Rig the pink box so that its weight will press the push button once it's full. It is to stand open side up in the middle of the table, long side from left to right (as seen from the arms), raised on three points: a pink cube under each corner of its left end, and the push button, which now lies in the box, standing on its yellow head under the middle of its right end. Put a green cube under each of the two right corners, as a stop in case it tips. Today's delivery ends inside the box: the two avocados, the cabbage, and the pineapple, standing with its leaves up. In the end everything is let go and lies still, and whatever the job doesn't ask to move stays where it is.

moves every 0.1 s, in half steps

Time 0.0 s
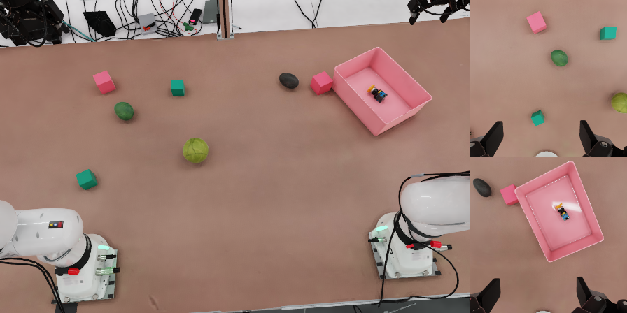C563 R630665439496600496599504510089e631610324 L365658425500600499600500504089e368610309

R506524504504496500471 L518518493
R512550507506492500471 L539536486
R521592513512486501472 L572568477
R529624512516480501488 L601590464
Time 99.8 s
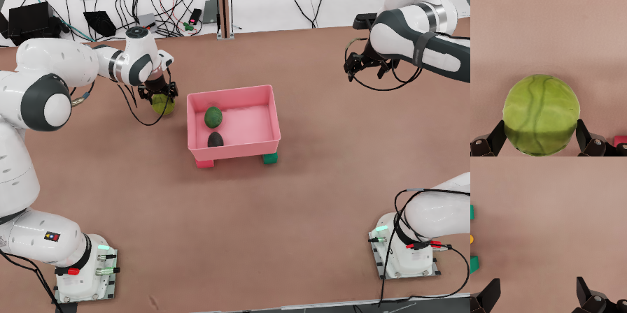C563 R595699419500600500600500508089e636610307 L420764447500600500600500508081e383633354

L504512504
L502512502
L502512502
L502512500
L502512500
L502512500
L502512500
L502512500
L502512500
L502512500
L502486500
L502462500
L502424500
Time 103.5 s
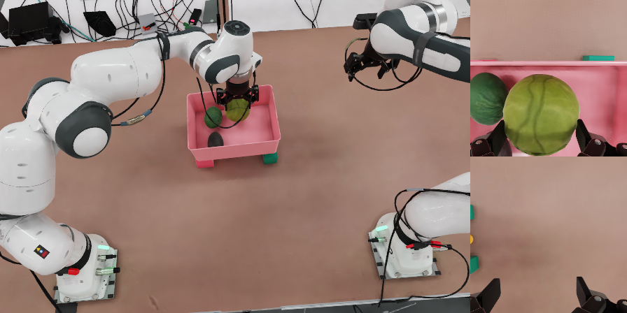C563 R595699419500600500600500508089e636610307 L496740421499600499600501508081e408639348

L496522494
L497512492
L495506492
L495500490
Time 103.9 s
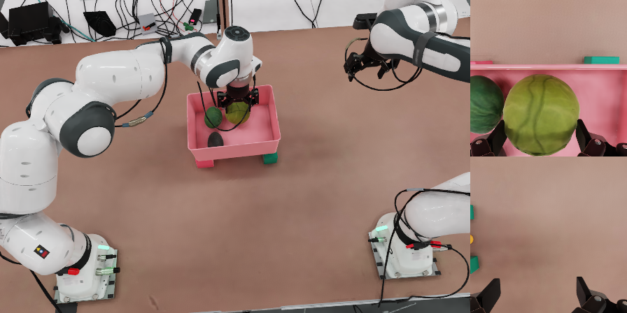C563 R595699419500600500600500508089e636610307 L497744421500600499600500508081e409641349

L495494490
L495492490
L495490490
L495490490
L495490490
L495490490
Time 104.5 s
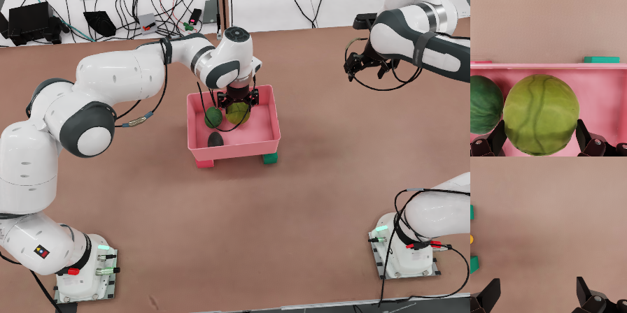C563 R595699419500600500600500508089e636610307 L497745421500600499600500508081e409641349

L495490490
L495490492
L494492494
L498494498
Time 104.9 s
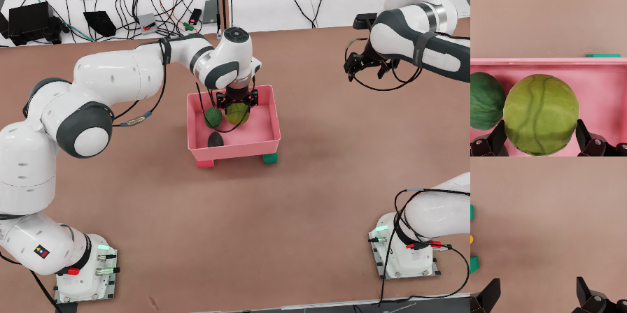C563 R595699419500600500600500508089e636610307 L496744420500600500600501508081e408639348

hold
hold
hold
hold
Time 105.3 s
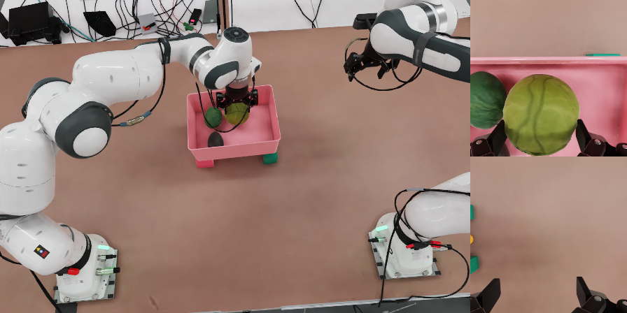C563 R595699419500600500600500508089e636610307 L496743420500600500600500508081e408639348

L500502502500500500514
L500500502500500500508
L502500502500500500508
L502502502500500500505
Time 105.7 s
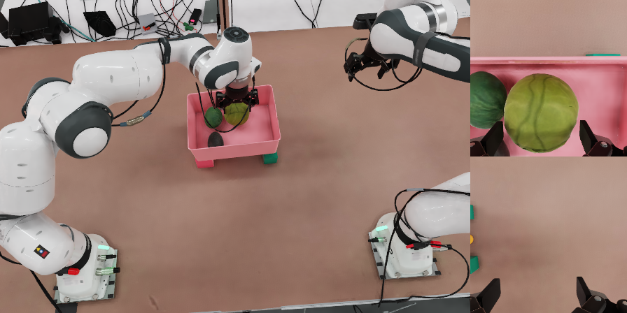C563 R595699419500600500600500508089e636610307 L496743420500600500600500508088e408639348

L500474502
L500446502
L466414492498500500500
L431390482494500500500
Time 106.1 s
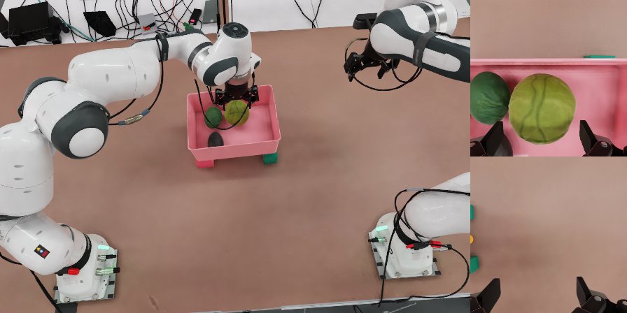C563 R595699419500600500600500508089e636610307 L495737421500600501600500509088e406636346

L382404464490500499500
L345428446486502499500
L320464428484504497500
L313490420484504497500
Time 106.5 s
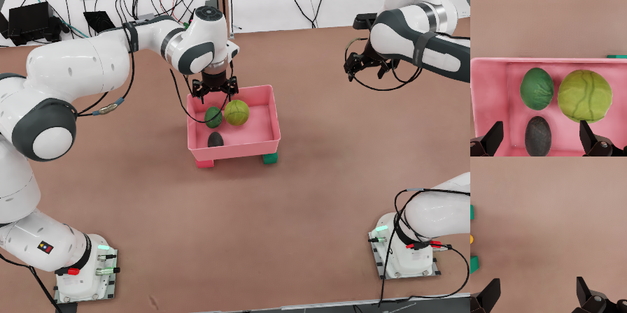C563 R595699419500600500600500508089e636610307 L478726419498600498600502509088e396626340

L315506418484504495500
L321512418486504493500
L325512423487502491500
L328510427489502491500
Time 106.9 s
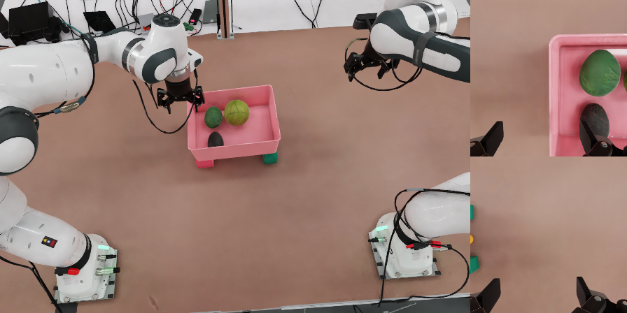C563 R595699419500600500600500508089e636610307 L446729409497599491600504508088e383616326

L330508431489502491500
L336506433491502489500
L340504434491502489500
L342504436491502487500
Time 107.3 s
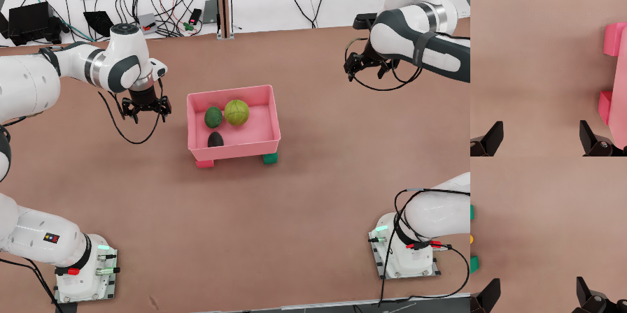C563 R595699419500600500600500508089e636610307 L419732401495599485600506507088e376611314

L344504436491502487500
L346502438491502487500
L348502438491502487500
L350500438491502487500
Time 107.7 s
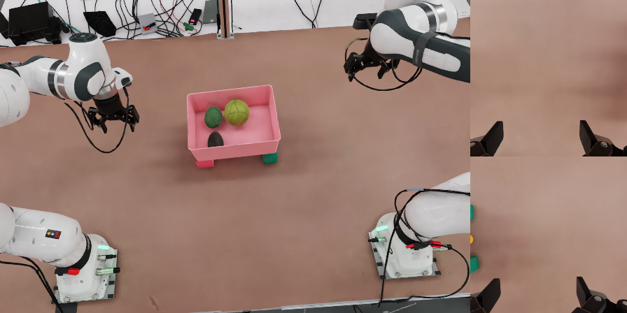C563 R595699419500600500600500508089e636610307 L393734393497598480600504508088e371610305

L346500438491504489500
L341500442493504492500
L337500443492506493500
L337500445492506493500
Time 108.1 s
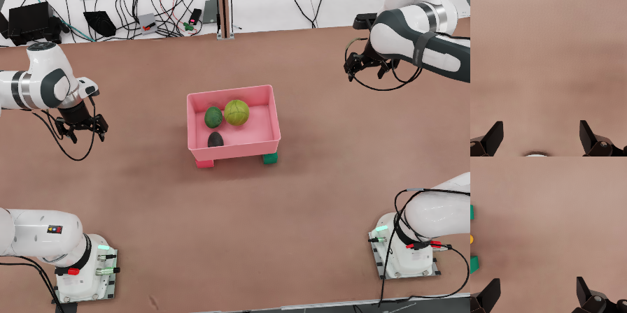C563 R595699419500600500600500508089e636610307 L367737385500597475600502508088e367609299

L337500445492506493500
L339500448492506495500
L339500450492506495500
L339502450492506495500
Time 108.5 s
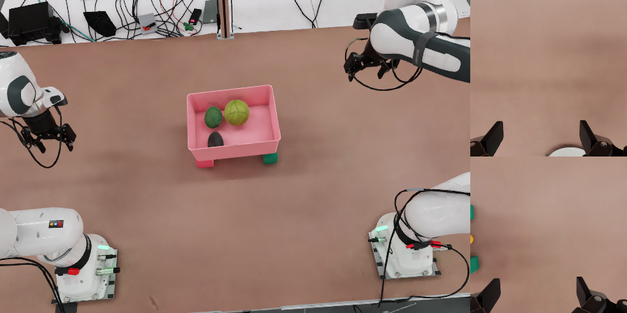C563 R595699419500600500600500508089e636610307 L345738377500596471600502507088e365610298

L337504451492506495500
L335508453490506495500
L330512459488506495500
L324514467488506495500
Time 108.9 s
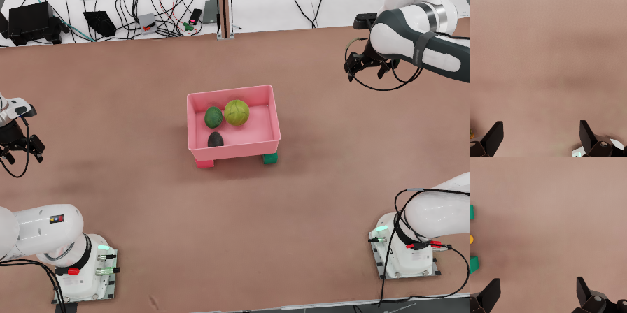C563 R595699419500600500600500508089e636610307 L321739368501595468600502507088e362610298

L317516472486506495500
L313518474486506497500
L309520474486506499500
L309522474486506499500
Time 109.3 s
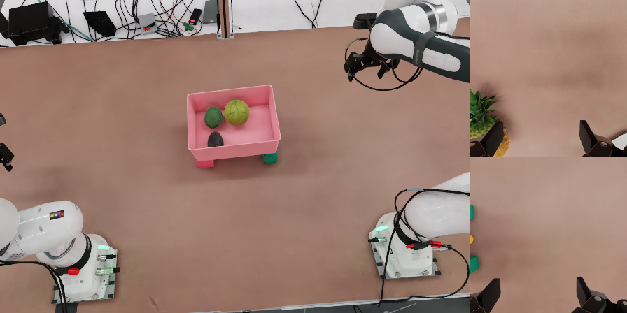C563 R595699419500600500600500508089e636610307 L296741360502593464600500506088e357611306

L321520476486506499500
L331518477486506499500
L353514484488506499500
L371512488490506499500
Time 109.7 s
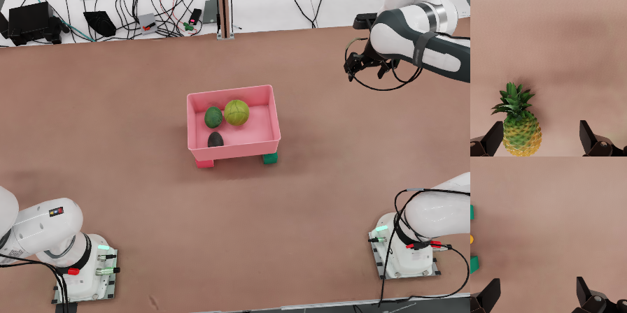C563 R595699419500600500600500508089e636610307 L274743354502591459600501506088e349614318

L398508495492506499500
L420506499494504498500
L445504507496504498500
L463500510
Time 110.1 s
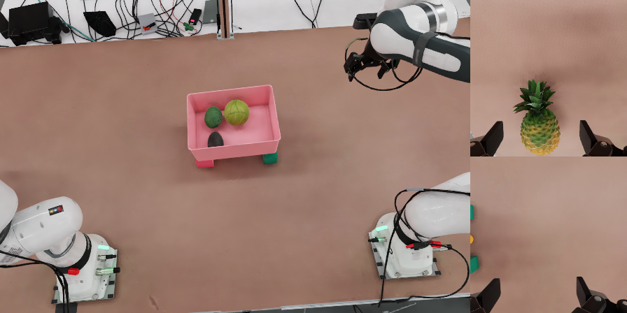C563 R595699419500600500600500508089e636610307 L262745352501590456600502505088e344617325

L475498512
L481498511
L483498511
L483498509
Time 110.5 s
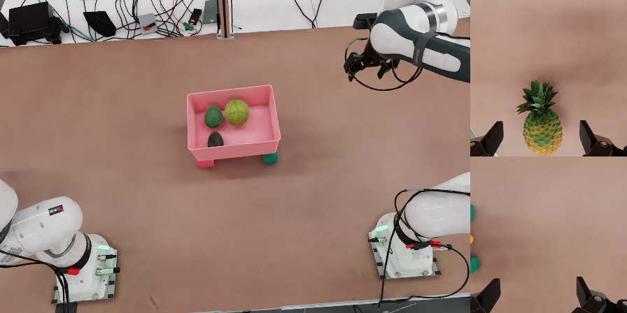C563 R595699419500600500600500508089e636610307 L262745352500590456600502504088e344618325

L485498509
L492500507
L500502506
L504502506
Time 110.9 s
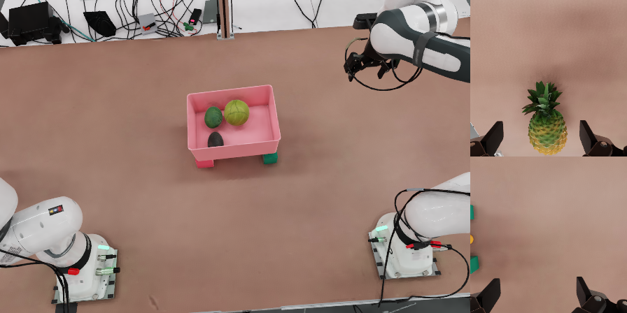C563 R595699419500600500600500508089e636610307 L259745353501590456600501503088e343619327

L506502502
L506500502
L506498500
L504498500
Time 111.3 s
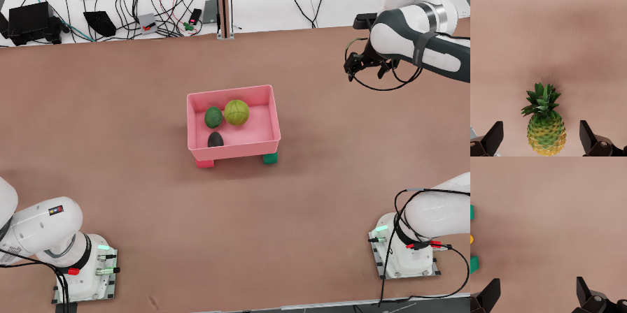C563 R595699419500600500600500508089e636610307 L259745353502590455600500503088e343619328

L504498498
L504498498
L504498498
L504498498
L504498498
L504498498
L504498498
L504498498
L504498498
L504498498
L504498498
L497522492502492500500
L491544487502486500500
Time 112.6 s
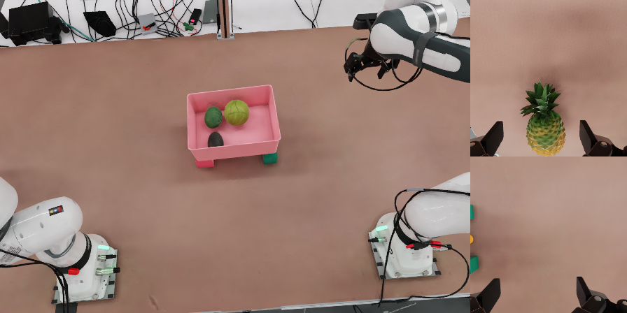C563 R595699418500600500600500508089e636610307 L260745353503590456600499505088e342619328

L488580471500484500500
L482610461500486502500
L483622457498490504500
L485620457498492504500
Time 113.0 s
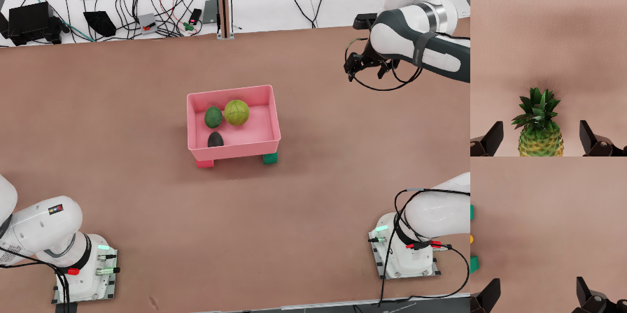C563 R595699418500600500600500508089e636610307 L260756348506590457600499510088e340622331

L488598467498494504500
L490578475
L489556485
L489546489
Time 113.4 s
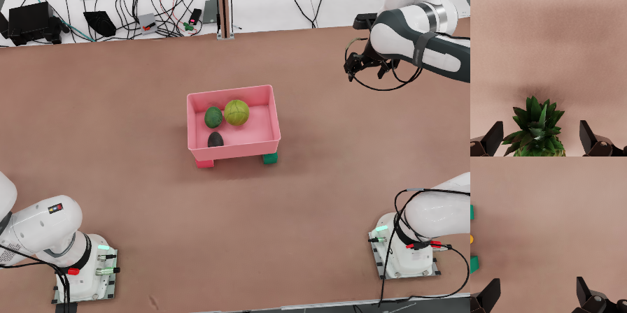C563 R595699418500600500600500508089e636610307 L260766343506590456599499511088e336625335

L488538493
L488534493
L490530497
L490528499
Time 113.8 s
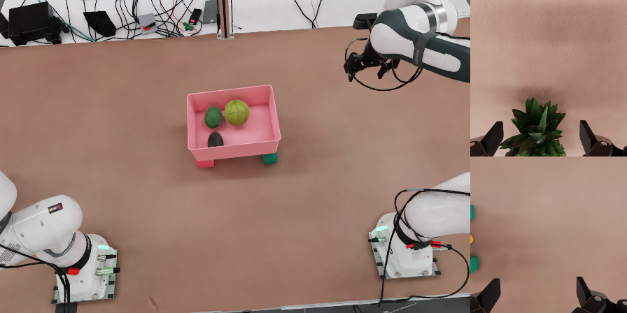C563 R595699418500600500600500508089e636610307 L260767342506590456599499511088e336626335

L490526499500498502460
L490524501500498502460
L490524501500498502460
L490524501500498502460
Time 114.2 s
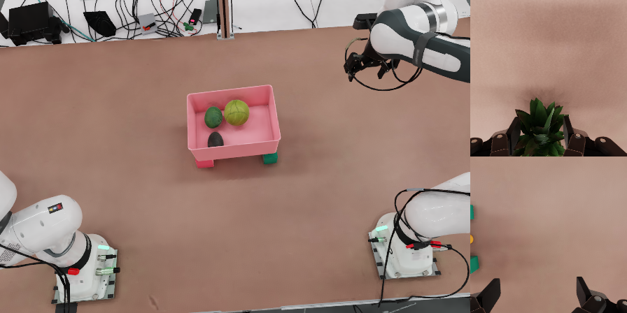C563 R595699418500600500600500508089e636610307 L260768342505590456599499511051e336626335

L490524499500498502460
L492520499500498502460
L492520499500498502460
L492520499498500502460
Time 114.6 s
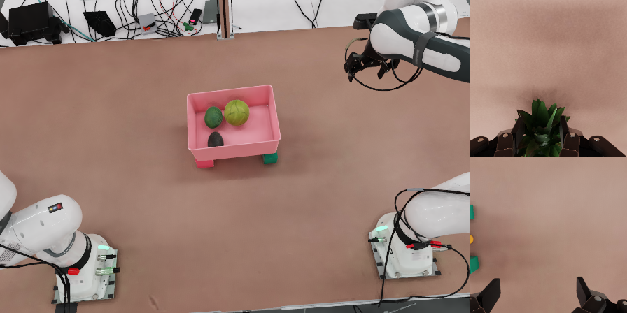C563 R595699418500600500600500508089e636610307 L260768343505590457599500512045e336626335

L492520499498500502460
L492520499
L492520499
L492520499
L492520499
L492520499
L492520499
L492520499
L496480500
L498442500
L534408508500502502490
L569374516502504502490
L615360525504506502490
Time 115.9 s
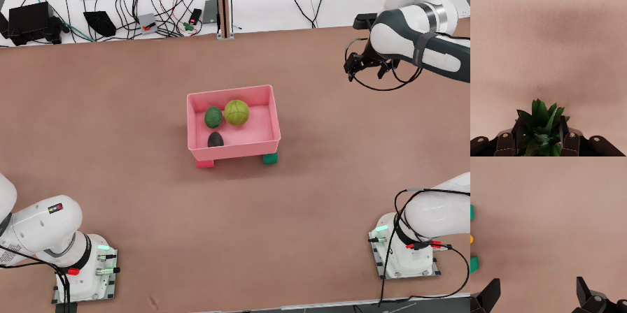C563 R595699418500600500600500508089e636610307 L263761345506590457599499513045e339622331

L651362526506510502490
L675380523508512503490
L685396518510512505490
L685408516512512505490
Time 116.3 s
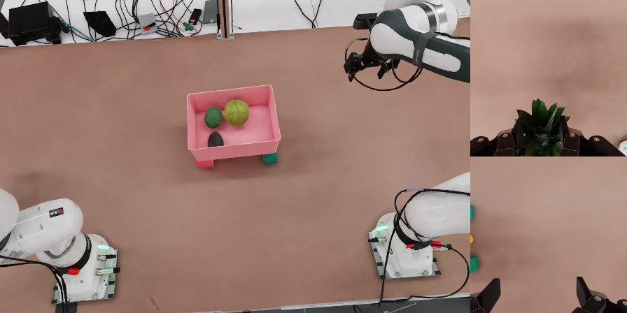C563 R595699418500600500600500508089e636610307 L283747352506592460599498511045e351613316

L679414514512514507490
L674418513514514507490
L671420515514514507490
L671422517518512507490
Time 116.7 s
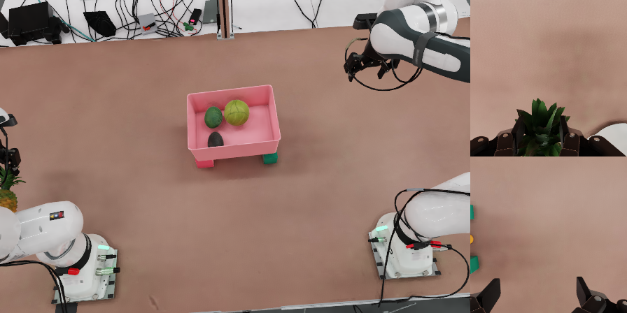C563 R595699418500600500600500508089e636610307 L312737358503594466600499505045e362610293

L675422519520510505490
L677424521522508503490
L677424519522508501490
L675426519524508502490
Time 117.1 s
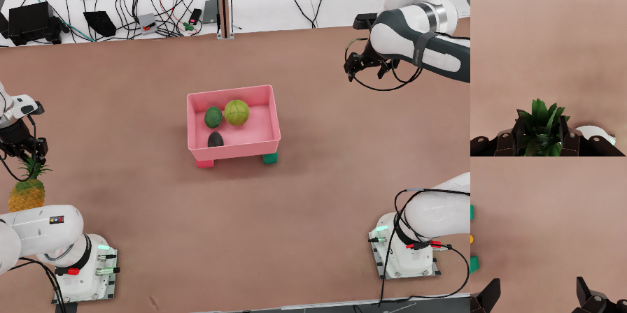C563 R595699418500600500600500508089e636610307 L338728364501597475600499501045e368613277

L671426519524510502490
L669428519526510502490
L669428519526508502490
L667428521528508502490
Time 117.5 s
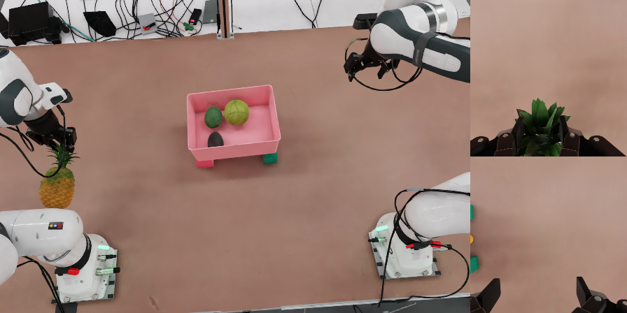C563 R595699418500600500600500508089e636610307 L364719370500599487600499496045e368617265

L665430521528508502490
L665428525530508500490
L664426531532508500490
L664422533532508498490
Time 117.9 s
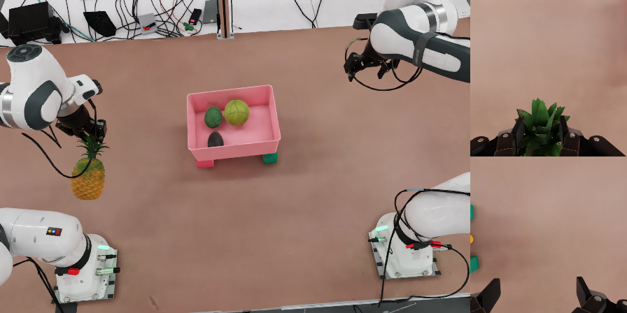C563 R595699418500600500600500508089e636610307 L386712374500600499600500493045e367620259

L664422535532508498490
L664420537534508496490
L666422537534508496490
L668424539534508496490
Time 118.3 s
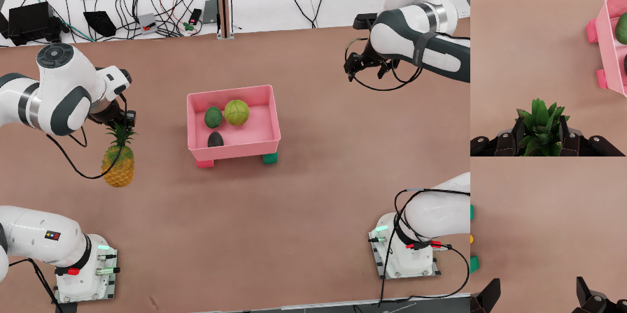C563 R595699418500600500600500508089e636610307 L413701381502598519599501489045e367620258

L672426539534508496490
L674430541532508494490
L678432544532508494490
L677432546533508492490
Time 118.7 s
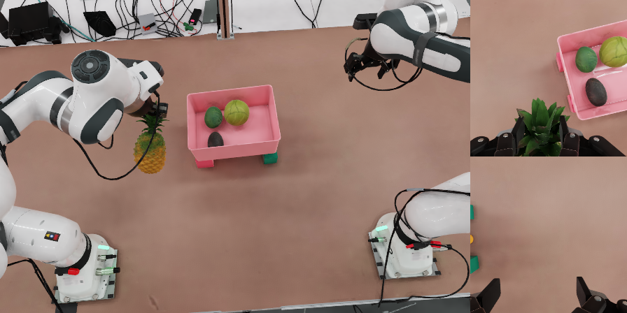C563 R595699418500600500600500508089e636610307 L439692386506593537599500485045e371619261

L673432549534508494490
L667430555538508496490
L663428559540508499490
L665426559542508497490
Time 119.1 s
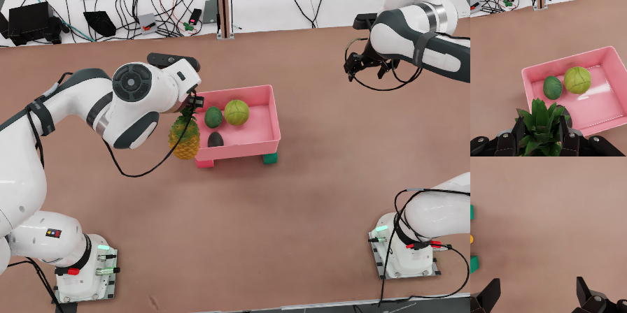C563 R595699418500600500600500508089e636610307 L461686390511585552598498482045e377617266

L667424559542508497490
L669428559544508495490
L671432557545508493490
L671454557547508491490
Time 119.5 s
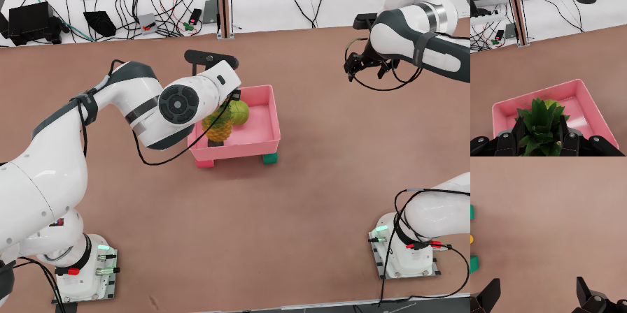C563 R595699418500600500600500508089e636610307 L489678398517569570597499477044e392618273

L669474555549508491490
L643526549545506493490
L615570544540502497490
L566598534534498502490
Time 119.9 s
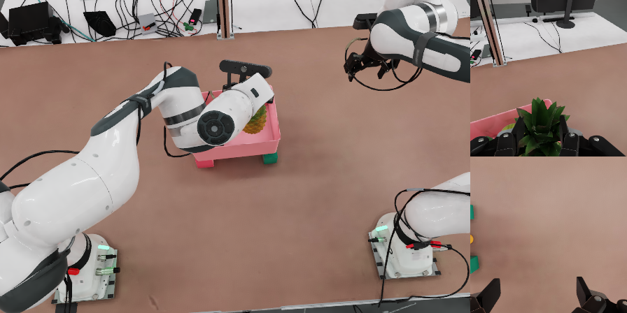C563 R595699418500600500600500508089e636610307 L511685402526558577596493472044e408623278

L530610528532496508490
L511596523527496510490
L503580518524496508490
L501558514520498505490
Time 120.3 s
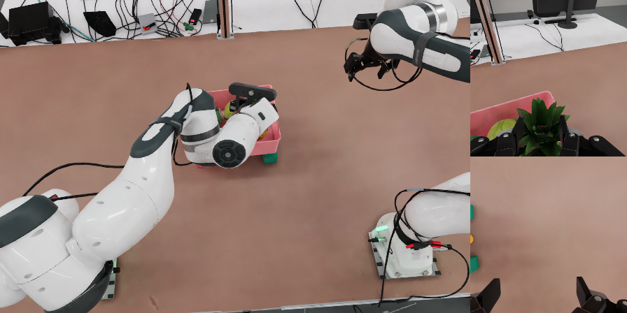C563 R595699418500600500600500508089e636610307 L513703404524553581596497473044e421634274

L501544514516498505490
L501532512512500503490
L501524512512500503490
L501518510510500501490
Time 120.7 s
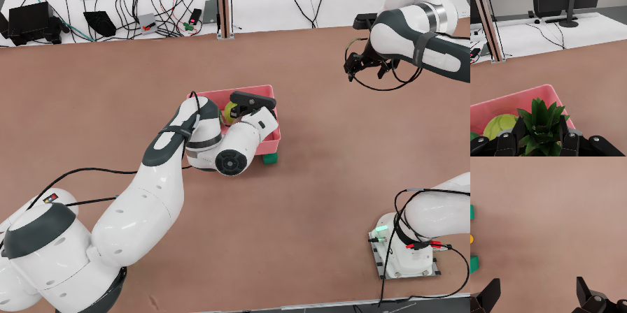C563 R595699418500600500600500508089e636610307 L513710404523552582596498473044e425638273

L501514510510500501490
L501510508510500501490
L501506508510500503490
L501500508510498503490
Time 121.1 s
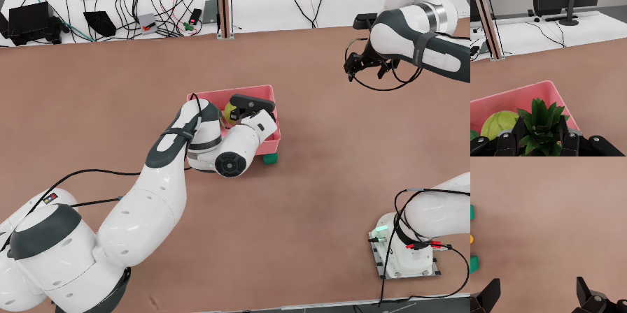C563 R595699418500600500600500508089e636610307 L513713404524552582596498473044e426640273

L501496508510498503490
L503492510512498501490
L503492508512500501490
L503492508512500503490
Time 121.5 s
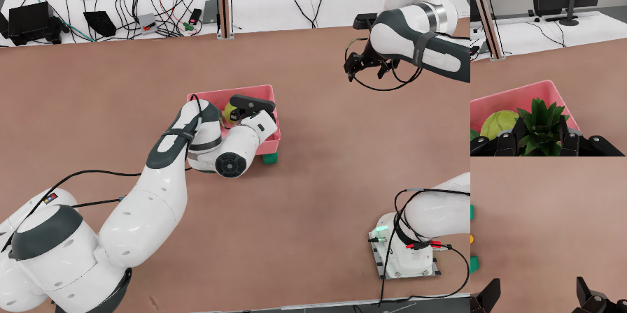C563 R595699418500600500600500508089e636610307 L513713404524552582596498473044e427641273

L501492508510500503490
L501492508508498503490
L502492504506498502490
L502494500
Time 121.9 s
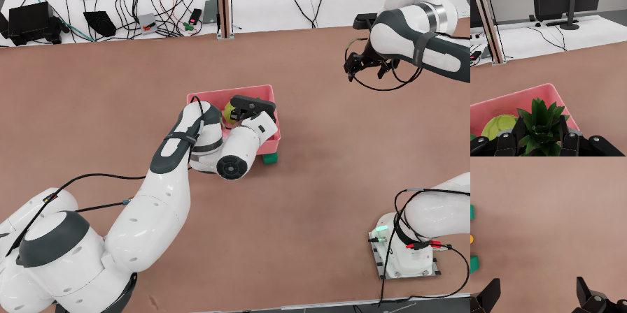C563 R595699418500600500600500508089e636610307 L513713405523549584596500474044e428643271

L502494498
L500494498
L498494498
L496498498
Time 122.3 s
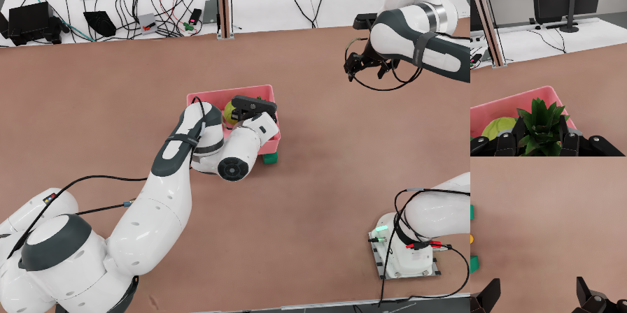C563 R595699418500600500600500508089e636610307 L514712405523548585596501474044e429645270

L496500498
L498504498
L498504498
hold
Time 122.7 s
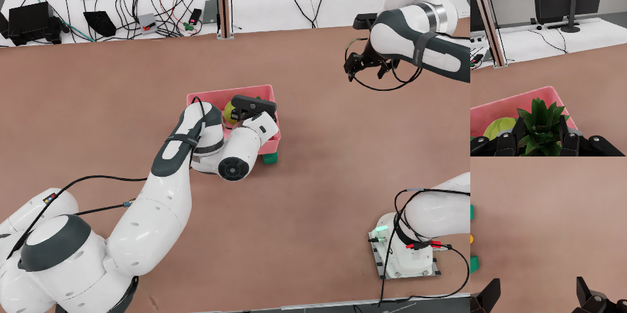C563 R595699418500600500600500508089e636610307 L514712406522548585597501474044e429644270

L500502496
L500502496
L500502496
L500502496
L500502496
L500502496
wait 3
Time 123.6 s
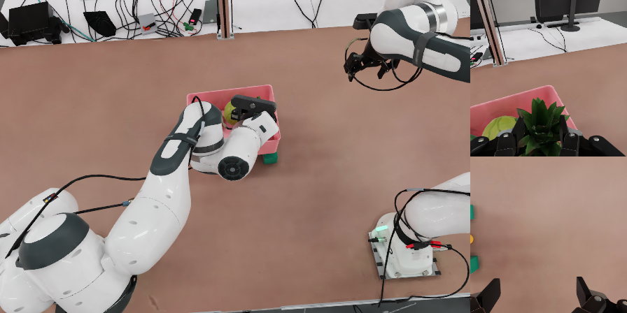C563 R595699418500600500600500508089e636610307 L514712405522549584597500475044e428644270

hold
hold
hold
hold
L498502502502502500540
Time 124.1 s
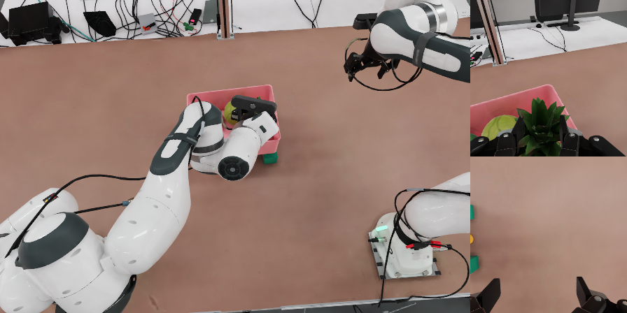C563 R595699418500600500600500508089e636610307 L514712405522549584597500474044e428643271

L498500502502502500540
L498502502502502500540
L498502502502502500537
L498502502502502500523
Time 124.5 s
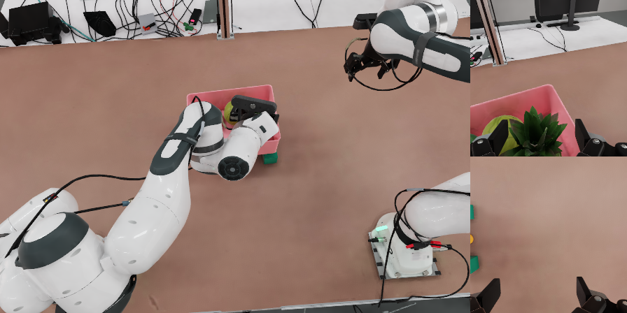C563 R595699418500600500600500508089e636610307 L514712405522549584597500474084e428643271

L498500502502500500509
hold
L500500502
L497490488
L492480471
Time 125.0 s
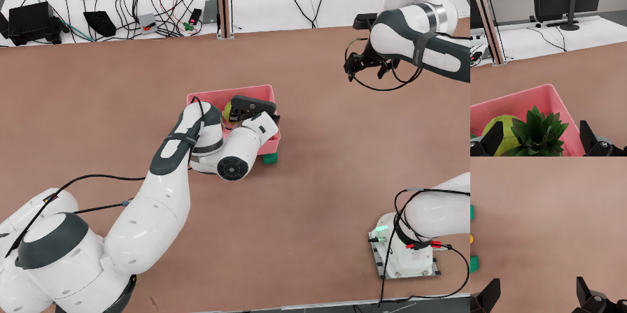C563 R595699418500600500600500508089e636610307 L514712405523549584597500474089e427643270

L484464443
L477452418
L457438395496498502500
L437430382492498503500
